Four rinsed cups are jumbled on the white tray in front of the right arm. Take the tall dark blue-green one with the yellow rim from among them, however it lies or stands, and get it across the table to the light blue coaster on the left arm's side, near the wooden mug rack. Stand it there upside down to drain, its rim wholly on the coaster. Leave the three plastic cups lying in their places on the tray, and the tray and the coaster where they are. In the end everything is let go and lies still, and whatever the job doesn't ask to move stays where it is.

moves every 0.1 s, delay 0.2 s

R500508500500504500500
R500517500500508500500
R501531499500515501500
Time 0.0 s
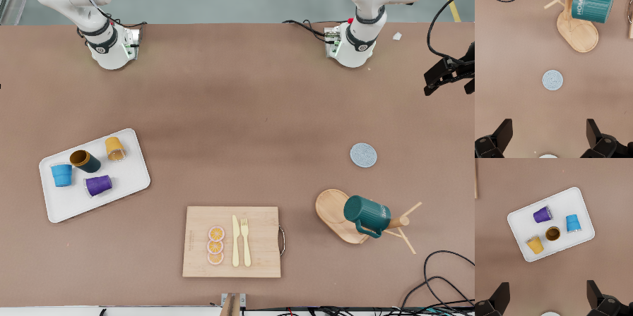C570 R358635339502600505400502496090e362591451 L617640339500600500400500498089e625591455

R501541499499520501500
R502536501499518501500
R502537504498519501500
R503537506498520501500
R502529507498518501500
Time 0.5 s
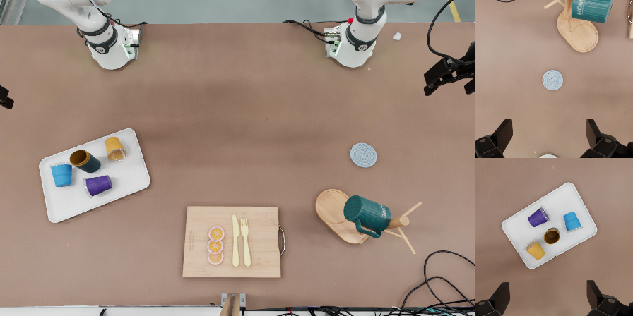C570 R358649336502600506401502515090e362591452 L617640339500600500400500498089e625591455

R502533509498519501500
R502535508497521501500
R501529508497518501500
R501533508498519501500
R501535507498521501500
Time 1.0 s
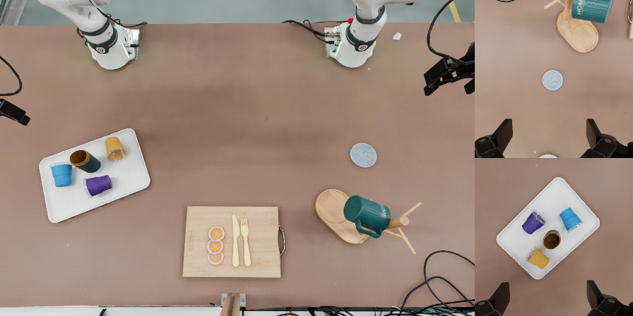C570 R359663336503600505407501537090e362591453 L617640339500600500400500498089e625591455

R501529506498518501500
R501533506498519502500
R501535505498521502500
R501529505498518502500
R500533504498519502500
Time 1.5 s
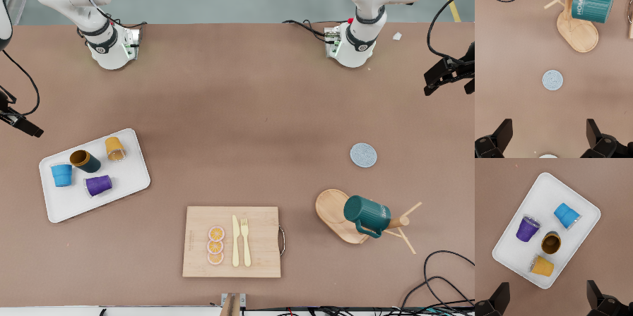C570 R359675337503600504417500555090e362591453 L617640339500600500400500498089e625591455

R499536503498520502500
R499531502498518502500
R499535501498519502500
R499539499499521502500
R499533498499518502500
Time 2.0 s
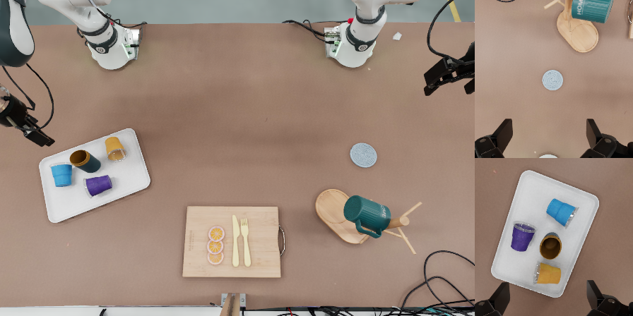C570 R360689338502600502431500573090e363591453 L617640339500600500400500498089e625591455

R498538498499519502500
R498539497499520502500
R498534497499517502500
R498533498499516502500
R498529497499515502500
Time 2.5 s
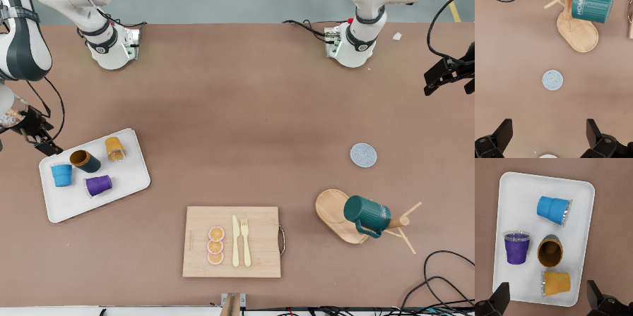C570 R361704338502600501452500588090e363592449 L617640339500600500400500498089e625591455

R498525497499514502500
R498521498499512502500
R498517498499510502500
R497514498499509502500
R497512498499508502500
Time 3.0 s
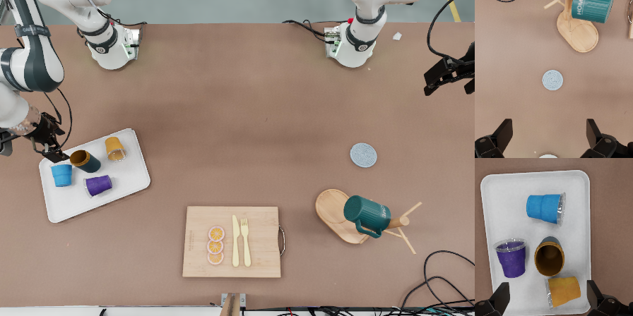C570 R361714338502600501466500594090e363593444 L617640339500600500400500498089e625591455

R497511498499507502500
R497510498499506502500
R497510498499506502500
R497509498499505502500
R497506498499504502500
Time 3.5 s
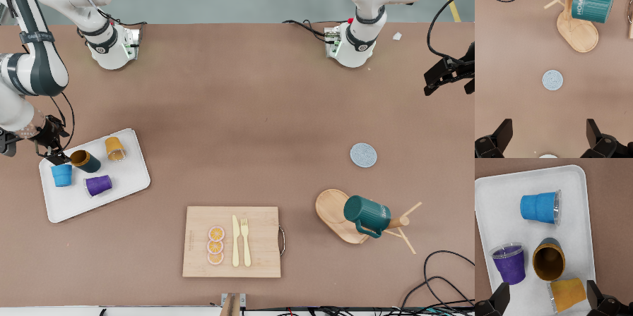C570 R361717338502600501472500596090e363593443 L617640339500600500400500498089e625591455

R497504498499503502500
R497502498499502502500
R497501498
R497501498
R497501498
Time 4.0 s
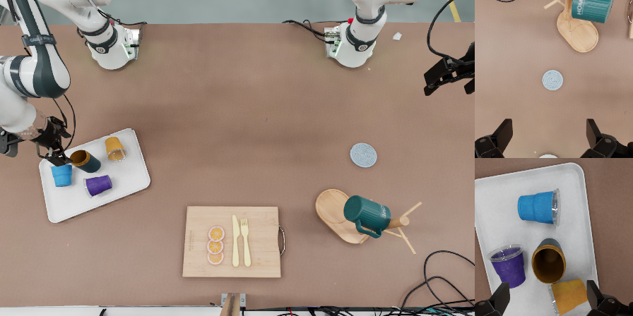C570 R361719338502600501475500597090e363593441 L617640339500600500400500498089e625591455

R497501499
R498501499
hold
hold
hold
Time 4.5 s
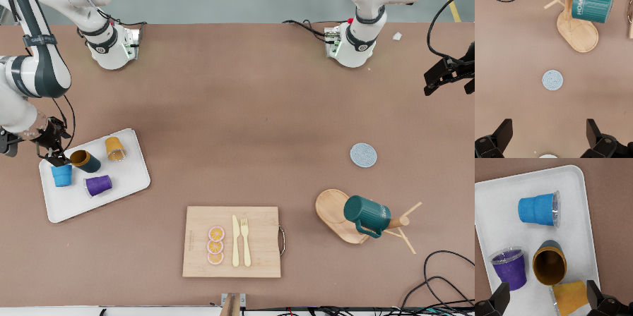C570 R361719337500600500476500597090e363594441 L617640339500600500400500498089e625591455

hold
R499510499500496500500
R498520499500492500500
R498534499500491500500
R498540499501490500500
R498540499501492500500
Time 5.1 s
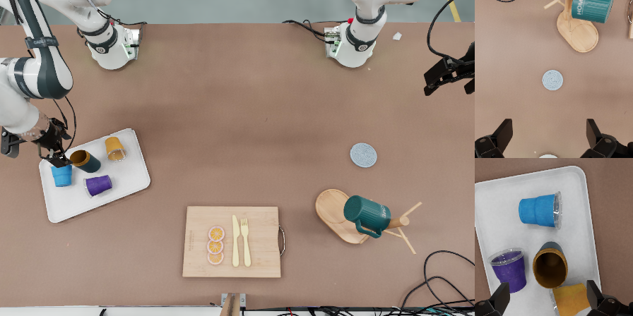C570 R360723337500600499473501596090e363594439 L617640339500600500400500498089e625591455

R499534499501493500500
R499527498500493499500
R499520499500494499500
R499514500500495499500
R499511500500496499500
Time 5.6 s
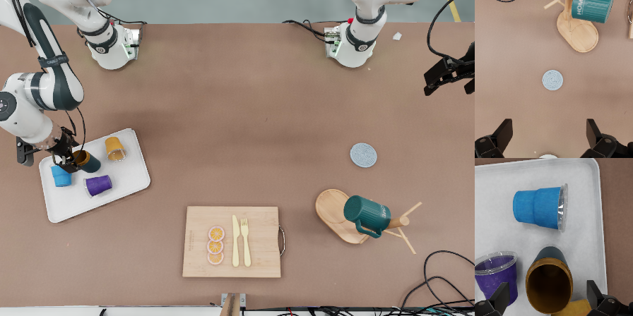C570 R360736337499600500468500595090e363597431 L617640339500600500400500498089e625591455

R499509500500497499500
R499509501
R498509501
R498509501
R498507501
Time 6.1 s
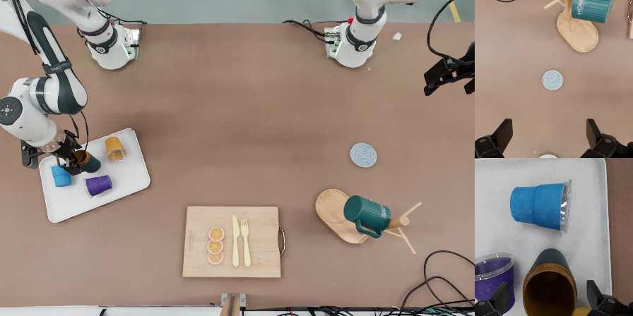C570 R360740336499600500467500595090e363599428 L617640339500600500400500498089e625591455

R499504501
R499501501
hold
hold
hold
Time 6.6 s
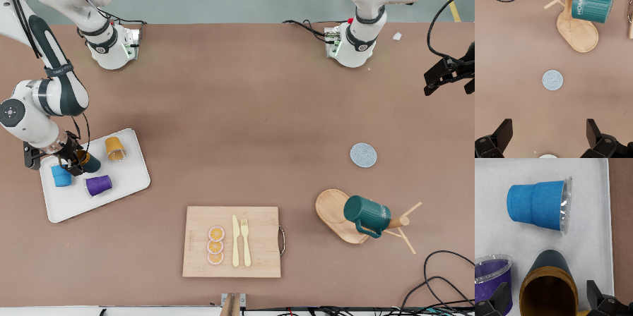C570 R360742336499600500467500595090e362600427 L617640339500600500400500498089e625591455

hold
hold
hold
hold
hold
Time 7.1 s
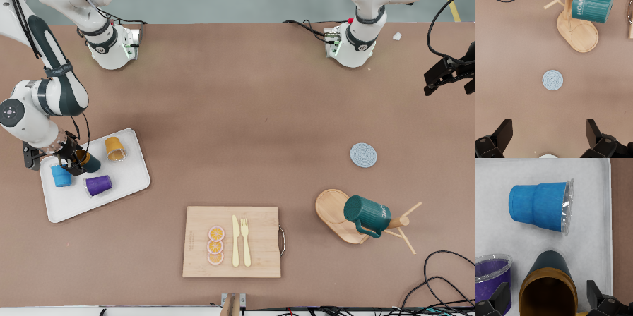C570 R360742336499600500465500594090e362600427 L617640339500600500400500498089e625591455

hold
R501499500500501500460
R501499500500501500460
R501499500500501500460
R501499500500501500460
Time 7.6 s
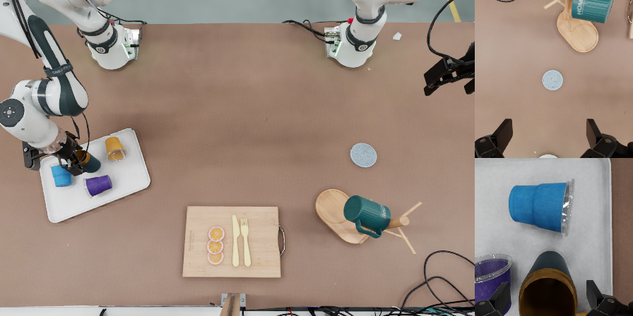C570 R360742336499600500465500594081e362600427 L617640339500600500400500498089e625591455

R501499500500500500460
R501499500500500500460
R501499500500500500460
hold
hold
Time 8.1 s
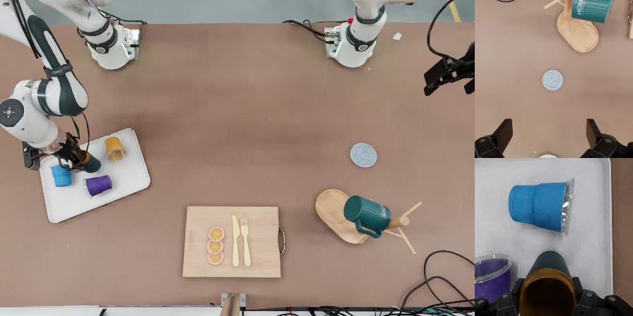C570 R360742336500600500465500594059e362599427 L617640339500600500400500498089e625591455

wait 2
R500487500
R500475500
R500461501
R500450502
R500444503
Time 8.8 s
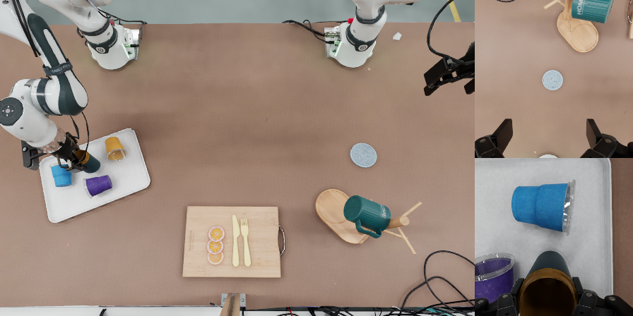C570 R360740336500600499465500594059e363599428 L617640339500600500400500498089e625591455

R499455503
R502457503501499499490 L495503500501499502500
R505458502501499498490 L489506500501499505500
R508455501501498497490 L484508500502498507500
R506463500 L486508500501498506500
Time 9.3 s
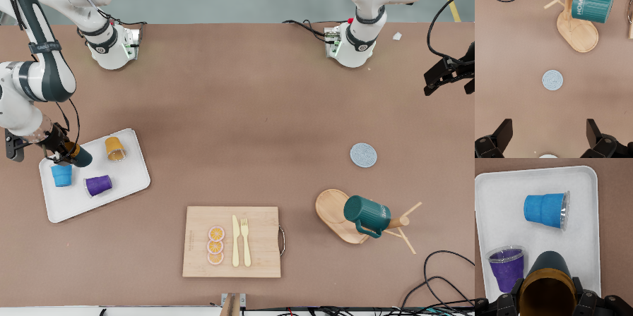C570 R361723336500600499465501594059e363594439 L617640339500600500400500498089e625591455

R516466501499497494490 L480511500502497509500
R525470501498496491490 L473514500502495512500
R533470502497495489490 L467517499503494515500
R526477503498496492490 L474514499502495512500
R530483504498496491490 L473515499502495512500
